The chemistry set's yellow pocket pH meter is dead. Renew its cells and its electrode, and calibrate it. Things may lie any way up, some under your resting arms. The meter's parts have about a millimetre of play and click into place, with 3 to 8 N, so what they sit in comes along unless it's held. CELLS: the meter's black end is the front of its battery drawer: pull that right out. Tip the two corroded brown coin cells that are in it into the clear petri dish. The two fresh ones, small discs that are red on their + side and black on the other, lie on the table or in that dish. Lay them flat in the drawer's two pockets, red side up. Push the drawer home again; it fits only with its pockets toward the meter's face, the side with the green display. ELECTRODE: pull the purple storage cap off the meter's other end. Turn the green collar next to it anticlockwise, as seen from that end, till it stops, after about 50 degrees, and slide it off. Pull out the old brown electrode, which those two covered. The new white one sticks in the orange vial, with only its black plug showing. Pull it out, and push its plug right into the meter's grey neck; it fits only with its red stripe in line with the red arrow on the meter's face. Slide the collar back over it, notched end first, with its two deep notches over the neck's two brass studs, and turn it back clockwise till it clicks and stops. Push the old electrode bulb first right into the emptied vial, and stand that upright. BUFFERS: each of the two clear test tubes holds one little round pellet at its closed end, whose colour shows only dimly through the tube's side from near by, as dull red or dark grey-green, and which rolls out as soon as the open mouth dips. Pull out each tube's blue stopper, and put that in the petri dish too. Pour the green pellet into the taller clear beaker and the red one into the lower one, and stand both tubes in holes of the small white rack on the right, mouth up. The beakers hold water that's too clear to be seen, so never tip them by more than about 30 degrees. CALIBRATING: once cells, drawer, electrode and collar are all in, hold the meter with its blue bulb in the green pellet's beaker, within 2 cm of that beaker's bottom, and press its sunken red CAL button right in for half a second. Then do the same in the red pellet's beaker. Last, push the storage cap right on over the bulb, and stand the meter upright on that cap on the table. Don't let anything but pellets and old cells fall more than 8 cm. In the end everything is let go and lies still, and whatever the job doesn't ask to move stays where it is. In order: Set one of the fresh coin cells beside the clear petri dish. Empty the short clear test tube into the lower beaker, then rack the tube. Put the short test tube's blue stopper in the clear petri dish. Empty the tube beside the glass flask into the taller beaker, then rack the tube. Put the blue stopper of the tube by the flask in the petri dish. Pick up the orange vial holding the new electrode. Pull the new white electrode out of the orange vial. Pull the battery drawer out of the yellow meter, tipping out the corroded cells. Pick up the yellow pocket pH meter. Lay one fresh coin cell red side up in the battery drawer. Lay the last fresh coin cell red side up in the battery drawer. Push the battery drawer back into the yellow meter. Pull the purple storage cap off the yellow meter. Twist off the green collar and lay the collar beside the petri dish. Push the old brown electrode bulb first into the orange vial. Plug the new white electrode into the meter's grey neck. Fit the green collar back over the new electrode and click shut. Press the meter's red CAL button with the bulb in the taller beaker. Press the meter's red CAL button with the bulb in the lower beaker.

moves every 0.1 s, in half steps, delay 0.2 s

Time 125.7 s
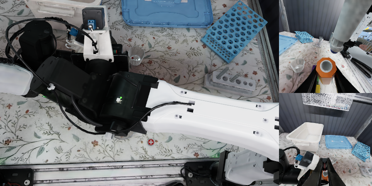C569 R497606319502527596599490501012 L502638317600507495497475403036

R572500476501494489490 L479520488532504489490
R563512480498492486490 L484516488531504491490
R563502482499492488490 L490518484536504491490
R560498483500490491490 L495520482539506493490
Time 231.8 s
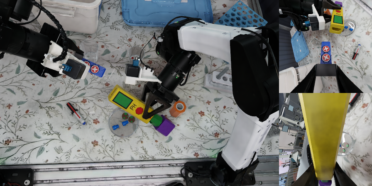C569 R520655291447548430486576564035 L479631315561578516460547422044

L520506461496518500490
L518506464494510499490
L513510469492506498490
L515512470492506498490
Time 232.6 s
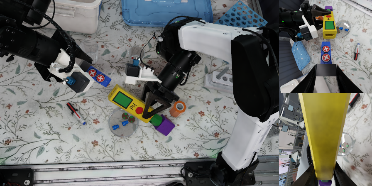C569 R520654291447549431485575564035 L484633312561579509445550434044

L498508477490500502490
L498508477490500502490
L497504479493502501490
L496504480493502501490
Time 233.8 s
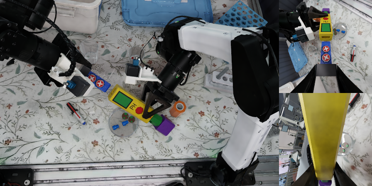C569 R520654291447549431485575564035 L483634309560580506444547432044

hold
hold
L505500498
L510504494502502496490
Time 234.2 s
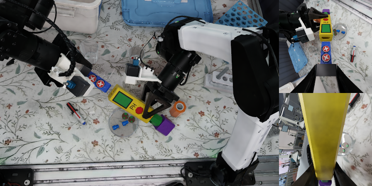C569 R520654291447549431486575564035 L484634309560580506444547432044

L510504494
L509504496
L510502503
L509500504
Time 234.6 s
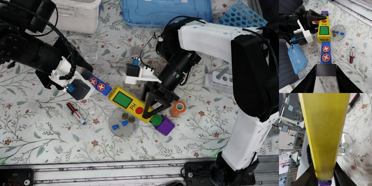C569 R520654291447549431486575564035 L484635307561579504443547432044

L508500506
L505500507
L503500508
L503500508
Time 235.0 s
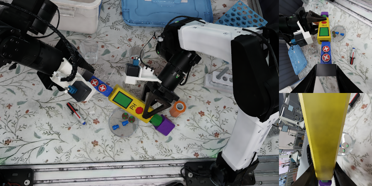C569 R520654291447549431486575564035 L485635307561579504443548433044

L504500506
L502500505
L502500505
hold
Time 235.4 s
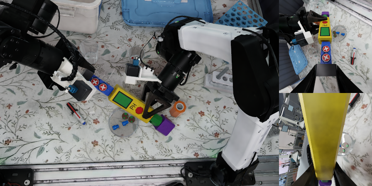C569 R520654291447549431486575564035 L485635307561579505444548433044

hold
hold
hold
L504502497
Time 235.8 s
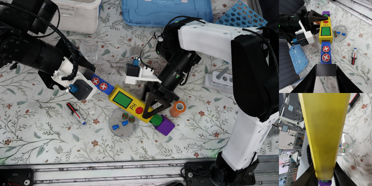C569 R520654291447549431486575564035 L486635308562578506445549432044

L506504496
L510506494
L510508494
L504506497
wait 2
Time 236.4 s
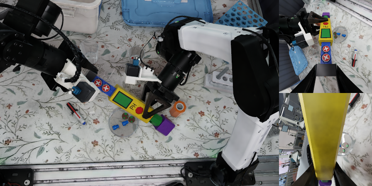C569 R520654291447549431485575564035 L487635307562578505444549432044

hold
L509506496
L520510492
L526514488
L529514487
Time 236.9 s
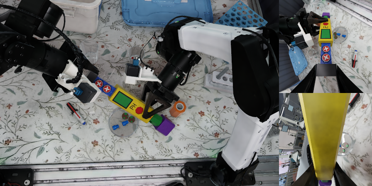C569 R520654291447549431485575564035 L488636306562578505444549433044

L528516489498498499490
L530516488
L532518489
L535518488
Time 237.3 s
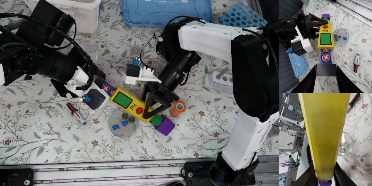C569 R520655291447549430485575564035 L492638304562579506444549433044

R496498503501502503490 L531516487495502497490
R493498505502502505490 L530514484493504496490
R487496509503504508490 L529512481492506494490
R483494512504506511490 L530512475490508493490
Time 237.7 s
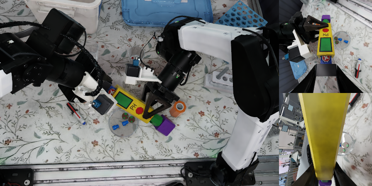C569 R520654291447549430486575564035 L496640302561579507445549433044

R479492514505506513490 L532512471488510492490
R476490517505508516490 L532510467487512491490
R472488520505508518490 L531510464487514491490
R469486522505510521490 L533510461485516490490
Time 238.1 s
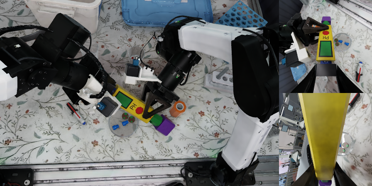C569 R520654291447549431485575564035 L498641302562578507445549432044

R467486522505510521490 L532510458485518490490
R466484523507510521490 L530508457485518490490
R468484524507510521490 L528506458485518490490
R468486524507510521490 L528506458485518490490
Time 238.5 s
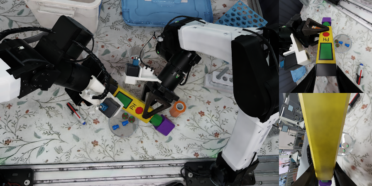C569 R520654291447549431486575564035 L499642301562578506446549432044

R474488521505508518490 L521506468487514494490
R480492517505506513490 L516504477489512495490
R484494514504506511490 L513504482491510496490
R487494513502506510490 L511504487493508496490
R490496511503504508490 L507502490495506497490
R494498508502502505490 L504502496496504498490
R498500504501500503490 L502502501498502499490
R502502501500500500490 L499502506500500500490
L500502504
L500500504
L500502504
L500502504
L500502504
L500500504
L500500504
L500500504
hold
hold
L502500501500502500514
L502500501500502500513
L501500503500502500512
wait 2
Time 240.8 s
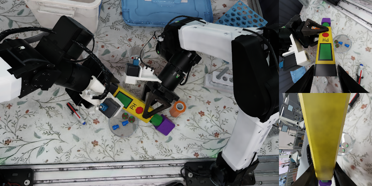C569 R520654291447549431486575564035 L500642301562578505445548432055

hold
L478478500
L459454497
L462456495
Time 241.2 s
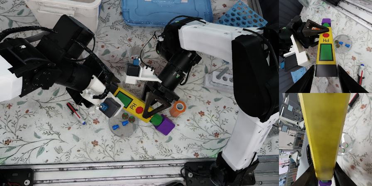C569 R520654291447549431486575564035 L500642301563578505445549432055

R516484481503504504490 L470450480494494490500
R532468462504506504490 L477456471485492481500
R540458455508508506490 L479462470481490479500
R536446460518516513490 L480468468473488473500
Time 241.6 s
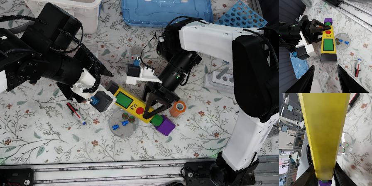C569 R522654290447549431486575564035 L496635302564576507447550431055

R532444462522522518490 L485472463469488469500
R525442468524526523490 L489478468464488464500
R512438479527530527490 L499476475465488458500
R499436493527532531490 L511480483464492455500
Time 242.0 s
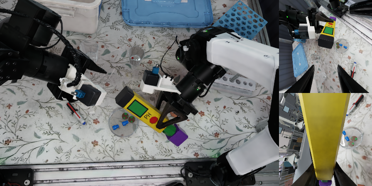C569 R529646282439553441488568573035 L492629300574568504459549423055

R495436497525532530490 L517482488465494454500
R487434509524532532490 L526486493465496454500
R481434515523532534490 L532492498465498454500
R475432523522532536490 L539498502462502454500
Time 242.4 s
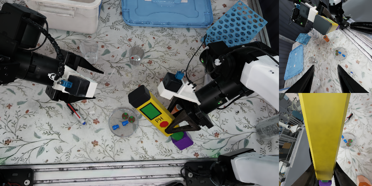C569 R532637280426554460491552585035 L493627299585552499473542413055

R471430530524532537490 L545500504462504454500
R465426539525530539490 L549494504463508457500
R463424544527528540490 L550486503465510458500
R457424550529526541490 L554470500466514461500
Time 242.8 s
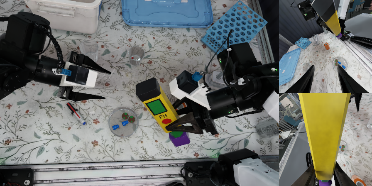C569 R531629281415549480499537593035 L498629300594533492482528406055

R455420556530524542490 L556462490464516464500
R453416559535522542490 L555442478464520469500
R454410566539524544490 L553428470462522472500
R457406568545526545490 L536438473474516480500
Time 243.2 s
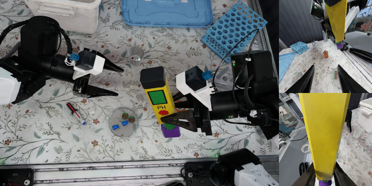C569 R527623285408539498509527596035 L506628302597514483481512403055

R463406571548528542490 L518454482484510488500
R474410561543524535490 L506468492495502493500
R480406557547526537490 L504480496
R486404551549528540490 L505488498
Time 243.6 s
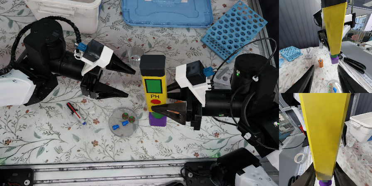C569 R522618290404526509514519597035 L511622299596503473473500404055

R488414541547524537490 L505490498
R494416535540518531490 L513492495
R496414530537514525490 L518494495
R498420521534512521490 L520496496
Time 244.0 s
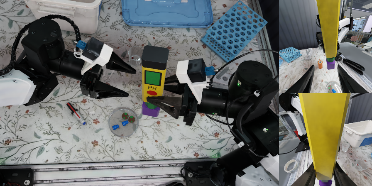C569 R520616294403517519521512597035 L511621299596501473473499404055

R499430520529510519490 L520498501
R498432517527510518490 L521500504
R500436513527508518490 L522502504
R499440511526506515490 L517504506
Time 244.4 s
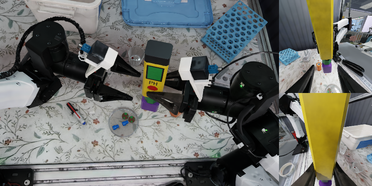C569 R519614296403513522524509597035 L513620297596501471471500404055

R498448508524504514490 L511506510
R498458504520502510490 L505506512
R499466502516500508490 L505506512
R499474502513500506490 L506506510
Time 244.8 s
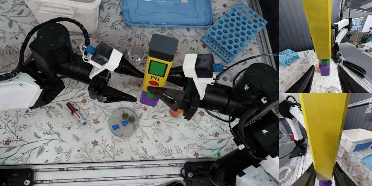C569 R519610297404508526526505596035 L515619296596501471471500404055

R499480502509500504490 L504508509
R500488500505500503490 L504506506
R500494500 L503504504
hold
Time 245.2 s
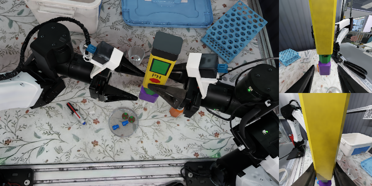C569 R519606298404504526526501596035 L516620297596501473473500404055

hold
hold
hold
L504506500499502497500
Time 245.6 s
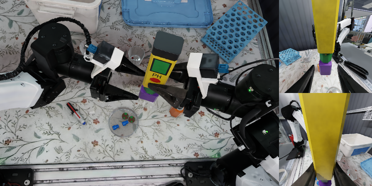C569 R519606298404503526526500596035 L516620298596501474474500404055

L510512498498502495500
L518514495497502492500
L520506492500500491500
L517496493500500491500
L513490495502498492500
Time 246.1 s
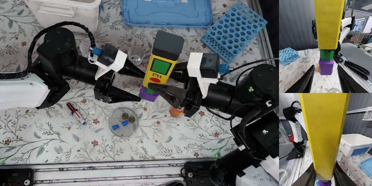C569 R519606298404503526526500596035 L518623297596500472472498404055

L513490497
L514490498
L514490498
L513492500
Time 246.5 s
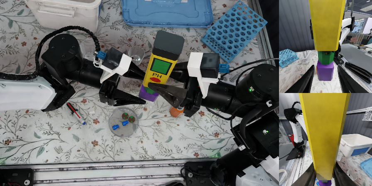C569 R519606298404503526526500596035 L521623296596498472472499404055

L512496499
L508496502
L504498502
L501496503
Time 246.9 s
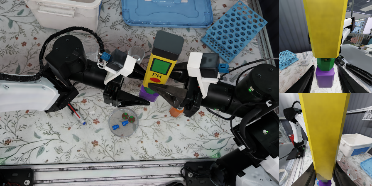C569 R519606298404503526526500596035 L523623295596497472472500404055

hold
hold
hold
L499498502500500500460
L499498502500500500460
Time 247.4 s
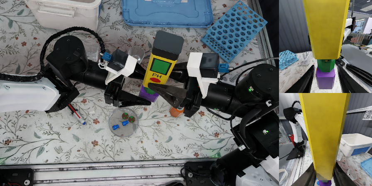C569 R519606298404503526526500596035 L523623296596497473473500404055

L500498500500500500464
L500498500500500500468
L500498500500500500468
L500498500500500500468
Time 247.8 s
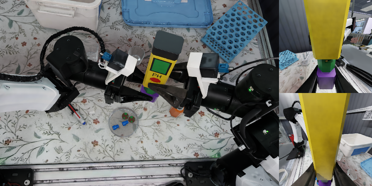C569 R519606298404503526526500596035 L523623296596497473473500404033

hold
L502498496501500503490
R500496500502500501490 L502510496496500507490
R500492500504500502490 L500524496491500509490
R500488500505500503490 L499532493489502513490
R500484500507500504490 L497542492486502515490
R500480500509500504490 L496550489482502518490
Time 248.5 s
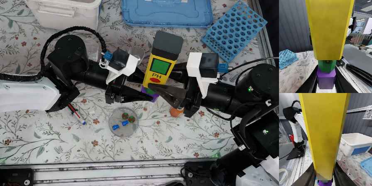C569 R519606298404504526526501596035 L524623296596498473473499404033

R500476500511500505490 L495556488479502519490
R501472498513498506490 L495560488479502521490
R501468498514498507490 L493564487478502522490
R499466497514498507490 L493568487475502523490
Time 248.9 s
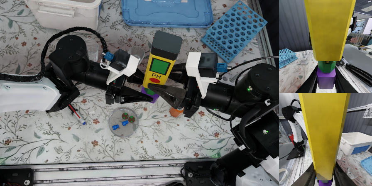C569 R519607298404505527527502596035 L524624296596499473473497404033

R499464497516498508490 L491572487475502523490
R499460497518498509490 L491574487474502525490
R499458497520498510490 L491578487472502524490
R499458497520498510490 L492582485472502524490
